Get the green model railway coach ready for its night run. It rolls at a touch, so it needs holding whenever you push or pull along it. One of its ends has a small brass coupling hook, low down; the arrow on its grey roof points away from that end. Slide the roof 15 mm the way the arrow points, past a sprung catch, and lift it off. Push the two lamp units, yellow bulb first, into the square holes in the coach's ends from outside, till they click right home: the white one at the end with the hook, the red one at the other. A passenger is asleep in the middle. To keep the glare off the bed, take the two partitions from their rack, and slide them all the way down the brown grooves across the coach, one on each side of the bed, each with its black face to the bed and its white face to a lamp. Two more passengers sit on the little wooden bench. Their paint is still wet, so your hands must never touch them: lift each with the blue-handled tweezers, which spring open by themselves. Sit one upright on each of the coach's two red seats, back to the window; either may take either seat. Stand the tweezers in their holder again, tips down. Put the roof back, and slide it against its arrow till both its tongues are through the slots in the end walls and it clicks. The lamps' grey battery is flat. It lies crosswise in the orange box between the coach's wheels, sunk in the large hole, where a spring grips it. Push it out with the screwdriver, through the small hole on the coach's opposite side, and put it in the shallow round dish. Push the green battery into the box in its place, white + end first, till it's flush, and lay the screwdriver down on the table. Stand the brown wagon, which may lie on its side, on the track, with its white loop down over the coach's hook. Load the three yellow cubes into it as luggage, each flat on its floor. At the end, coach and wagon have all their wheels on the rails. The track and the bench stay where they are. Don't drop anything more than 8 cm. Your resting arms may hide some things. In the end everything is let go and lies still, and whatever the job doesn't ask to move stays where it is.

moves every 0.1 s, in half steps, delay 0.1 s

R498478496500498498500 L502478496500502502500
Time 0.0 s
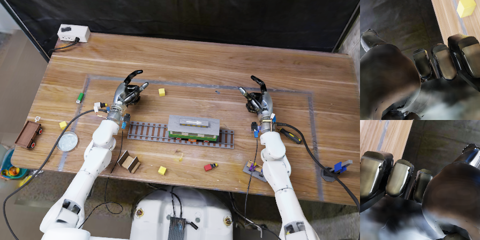C564 R565743404435466568445460427094e587722254 L464742409590482539473547584094e413720270

R495454492500498496500 L501456494502502504500
R488458473498494480500 L508462475509510513500
R478478454497488468500 L514486457512516523500
R463502425494478450500 L522520432515526539500
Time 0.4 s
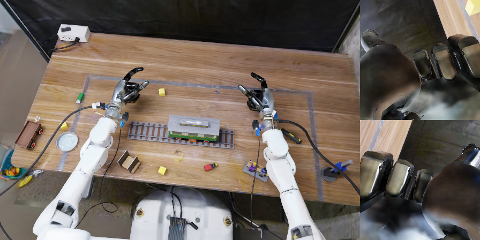C564 R562736400428474565444466425094e595718249 L465737405594489533474541587094e408718268

R454512408491474437500 L535534411520534548500
R449514396490470429500 L529534419520532542500
R445514392492470428500 L525528436515526533500
R447514396492470430500 L519524446513522529500
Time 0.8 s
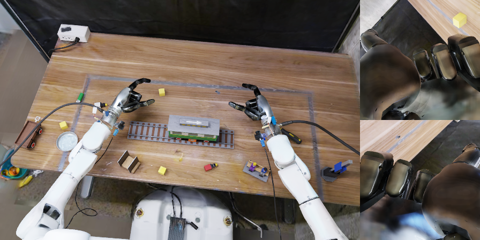C564 R552738382415515550448487416094e609707240 L471742390598515513484522596094e400714265

R445514400490472435500 L519522446513520529500
R455508420494476448500 L526528430517528539500
R460504435494480458500 L535534411522534548500
R462512431494480454500 L531534419520532542500
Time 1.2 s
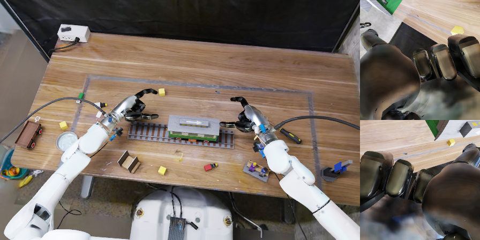C564 R544740366420549536459500409094e620693239 L476749376591542499499507600094e394710264

R455506424494476448500 L528530433515526533500
R444504410493472438482 L517538460508514519500
R440502405492470432482e494500567 L508544481503506508500
R429498402492468434472e474528593 L501532494
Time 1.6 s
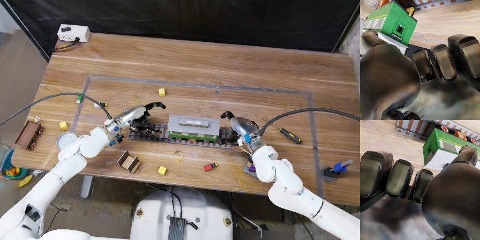C564 R537744349445581520478508403075e621689246 L480756367582556491510500599094e391707264

R425498400492468434480 L500512500
R427516402493470438492e433564608 L500496504
R429532402493470438500e416576598 L500496502
R441572417494476450483e423578559
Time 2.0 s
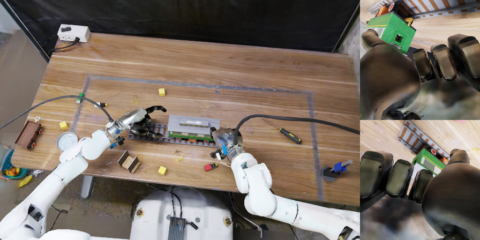C564 R529746337470595510494509401054e615696257 L480758367582556491510501599094e392707264

R452606434495482462482e434574524
R468612455494490480493e455556496
R486592475494496495500
R497546492
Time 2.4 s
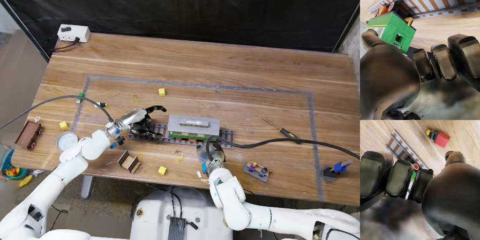C564 R523763329486599507503508400036e607705261 L480758367582556491510501599094e392707264

R499518494
R498502498
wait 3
R508522501500502500500
R516538503500504500500
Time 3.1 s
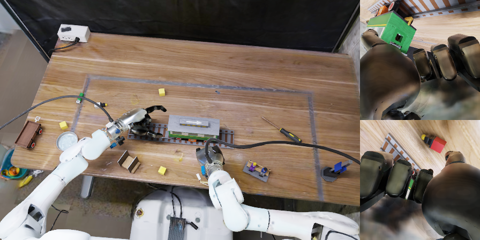C564 R523766329485599507503508400036e606706259 L480758367582556491510501599094e392707264

R520544500500506498500
R520536500
R514528501498504500500
R512522501e498510480
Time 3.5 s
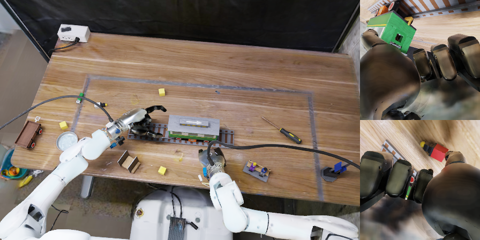C564 R526774329486599507501507400036e606707257 L480758367582556491510501599094e392707264

R512516503e496512478
R510516499500504500500
R510518499
R506512501
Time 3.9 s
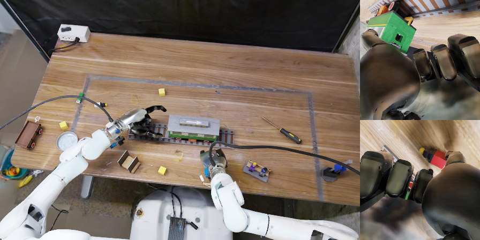C564 R528777329486599507499507400036e606709254 L480758367582556491510501599094e392707264

R504508502
R502508502
R502506500
hold
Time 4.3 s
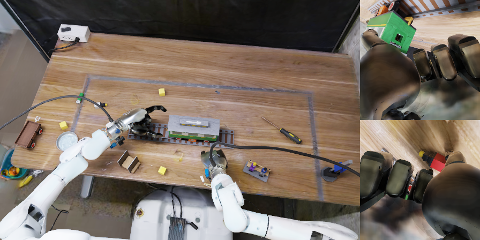C564 R528778329486599507498507400036e606709254 L480758367582556491510501599094e392707264

R500500500500500500472
R500502502500500500472
R500502502500500500492
R500500500500500500492e495506492
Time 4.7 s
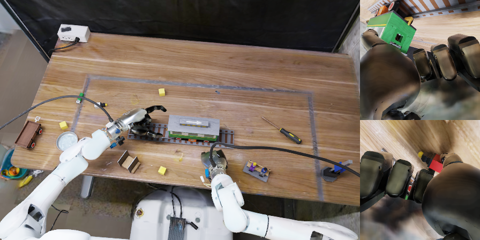C564 R528779330486599507498507400019e606709253 L480758367582556491510501599094e392707264

R500500500500500498492e497506492
hold
hold
hold
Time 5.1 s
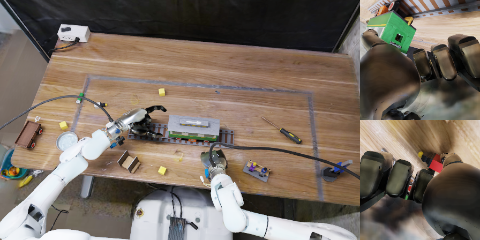C564 R528779330486599507498507400019e605709253 L480758367582556491510501599094e392707264

hold
R500476500500498500490
R500452500500494500490
R502452504502478500490
R504466506502464500490
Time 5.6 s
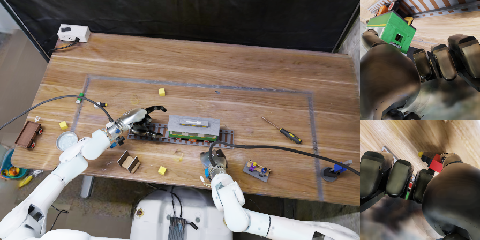C564 R526773328485599505506506400019e610704253 L480758367582556491510501599094e392707264

R514482503504446498490
R517486507506434497490
R527488508504430498490
R527488512504428496490
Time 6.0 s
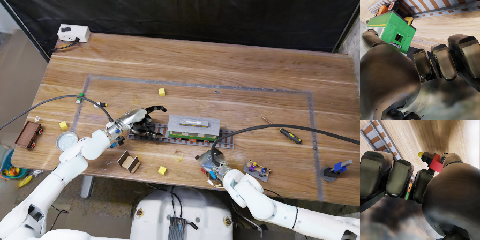C564 R525772325482598497549506413019e620689253 L480758367582556491510501599094e392707264

R530488518506428496490
R524490518506428497490
R521492516506428497490
R514490519506428497490
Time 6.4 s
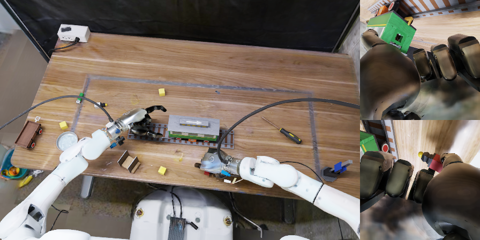C564 R528772324486599490586507450019e622680259 L480758367582556491510501599094e392707264

R506488518504426500490e462526577
R503488516504426500490e451528588
R497488514502428502490
R495488510502426502490
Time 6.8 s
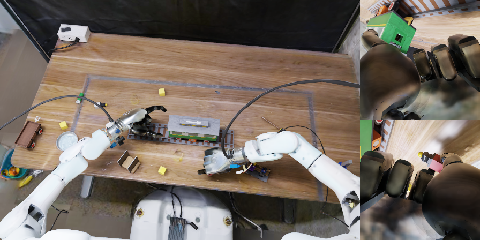C564 R530772323493599485600507501019e615682274 L480758367582556491510501599094e392707264

R493488513502436500490
R491488509502444500490
R493508507502462500490
R496528504502478500490e475476538
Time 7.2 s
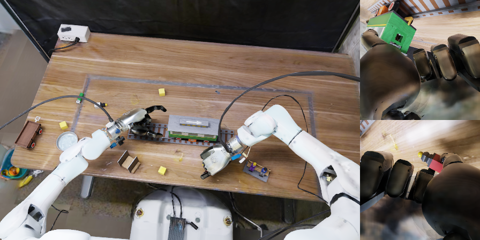C564 R529771324498599484592508539019e606682287 L480758367582556491510501599094e392707264

R500542502500492498490e484484523
R506544501
R502526504
R500510500
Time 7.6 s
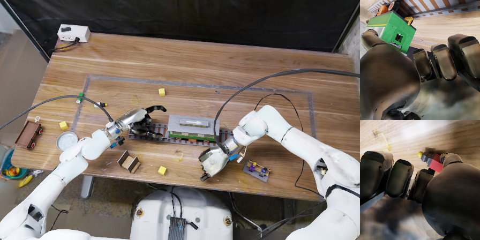C564 R529778324500599484591507542019e603680291 L480758367582556491510501599094e392707264

hold
hold
R500502500502500500520
R500502500502500500520
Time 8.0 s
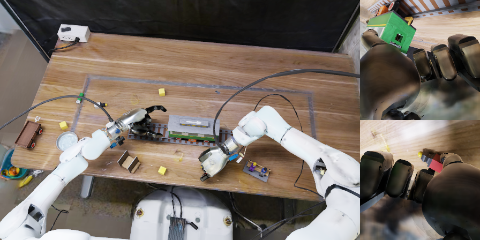C564 R529778324500599484590507542020e602681292 L480758367582556491510501599094e392707264

R502502502500500500513
R502500502
hold
hold
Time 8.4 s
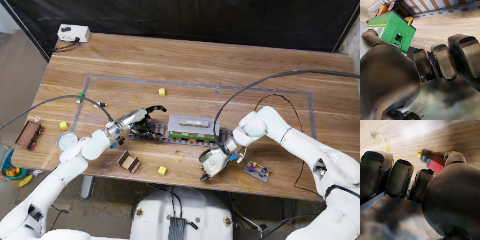C564 R529778324500599484590507542033e603681291 L480758367582556491510501599094e392707264

hold
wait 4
R500470500 L500500502
R500442502 L500498504
R501404508
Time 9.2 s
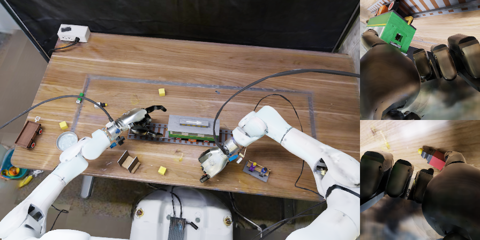C564 R529774323499599483590508542033e604678291 L480757367582556491510500599094e392707264

R503382512502502502500
R498394520499514512500e533440491
R497420530498526518500e535452481
R503452540492544521500
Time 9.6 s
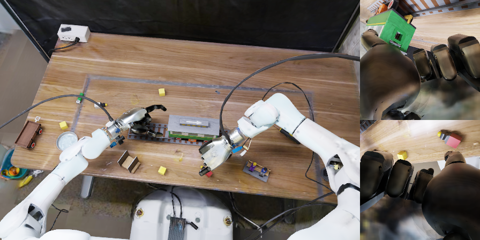C564 R527754325490598482593516534033e609671289 L480757367582556491510500599094e392707264

R498466544488556525500
R498484542489558507500
R497496534489554489500
R490494529492544481500
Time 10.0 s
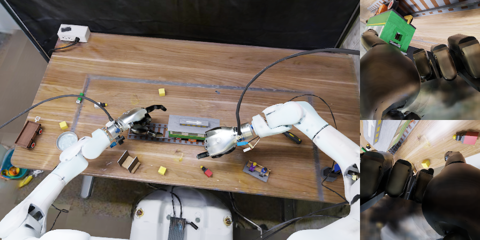C564 R525748333477595481597523495033e615670282 L480757367582556491510500599094e392707264

R490494527494540478500
R487490531492552483500
R481482542491566489500
R481480542492572497500
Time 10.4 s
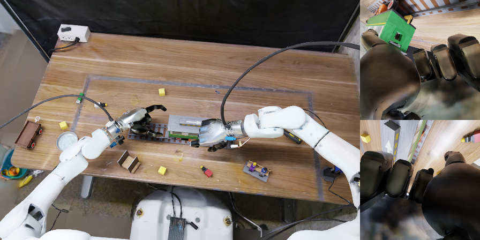C564 R522746342482597484590510457033e618669277 L480757367582556491510500599094e392707264

R479480538492572503500
R477478536494572504500
R475476538495572506500
R469476535497570508500
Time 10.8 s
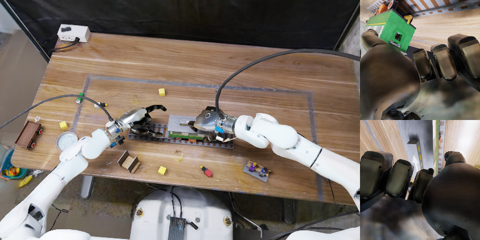C564 R519741353473596493554509417033e619671275 L480757367582556491510500599094e392707264

R463476535497570508500
R459476534497568510500e429574564
R455474534499566512500e405572580
R456482522499550512500
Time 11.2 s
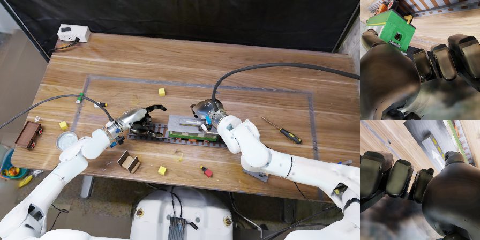C564 R516736363469595508505510401033e610680284 L480757367582556491510500599094e392707264

R459490512497534508500
R479494508498516502500
R486494505e483508511
R498498502e496510498
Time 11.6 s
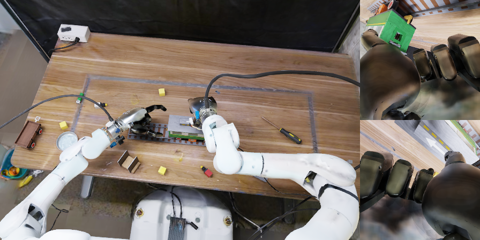C564 R511734364467594512490509401033e599684293 L480757367582556491510500599094e392707264

hold
hold
hold
hold
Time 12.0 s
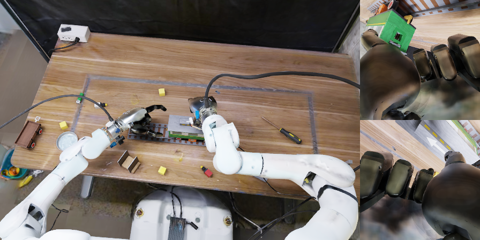C564 R511735364467594511490509401033e599685292 L480757367582556491510500599094e392708264

L516514497
L530526495
L538530493502500500500
L532526497
L526520498
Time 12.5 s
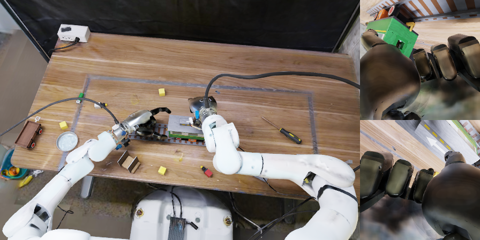C564 R511735364467594512490509401033e599685292 L486762366582556492510500599094e395711265

L520516498
L512508499
L510508499500500500490
L510508501502500500490
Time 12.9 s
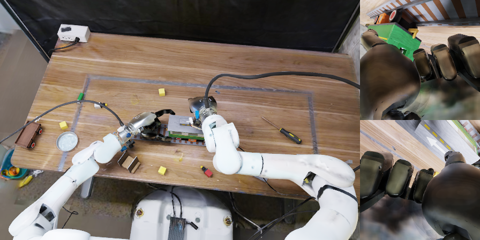C564 R511735364467594512490509401033e599685292 L489765366582556492510500600089e398713265

L512510499
L512510499
L512508499
L510506499
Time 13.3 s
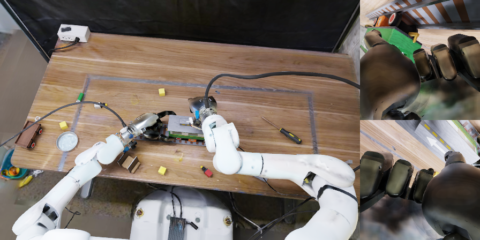C564 R511735364467594512490509401033e599685292 L491767366582556492510499599084e399714266

L506504499
hold
L500500500500500500471
L500498500500500500471
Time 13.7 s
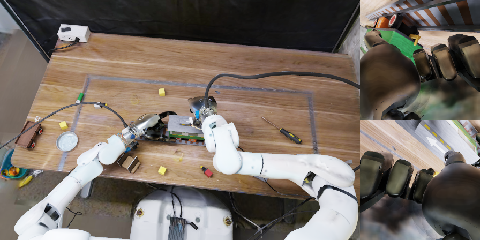C564 R511735364467594512490509401033e599685292 L492767366582556492510499599067e400714266

L500498500500500500490
L500500500500500500495
L500500500500500500495
L500500498500500500495
L500500498500500500505
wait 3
R502518502
R504536504
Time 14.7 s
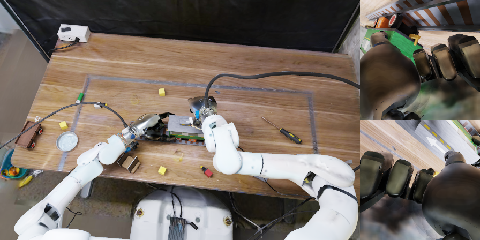C564 R511735365467594512491509401033e599686291 L492767366582556492510499600064e400714266

R508546501500500500500
R510544499e503542466
R510536499e503540468
R510534497498500500500
